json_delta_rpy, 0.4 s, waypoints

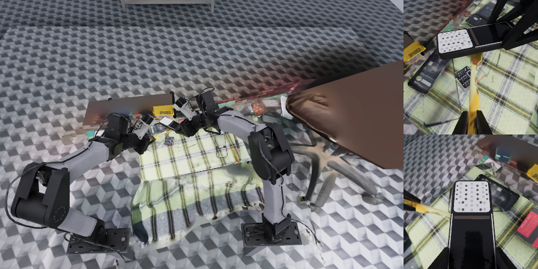R 408 19 130, 24 72 -65, 82 -51 -27, 47. L 357 134 124, 49 -56 -67, -72 -69 5, 11. Camera -160 -34 930, 55 -4 -83, -4 -100 2

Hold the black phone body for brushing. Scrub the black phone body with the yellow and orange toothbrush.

{"right": {"position": {"x": -0.2, "y": 0.1, "z": 0.6}, "rotation": {"roll": -0.1, "pitch": 0.1, "yaw": 0.1}, "grip": 0.01}, "left": {"position": {"x": -5.8, "y": 29.1, "z": -15.6}, "rotation": {"roll": -0.2, "pitch": 2.2, "yaw": 1.4}, "grip": 0.00}}
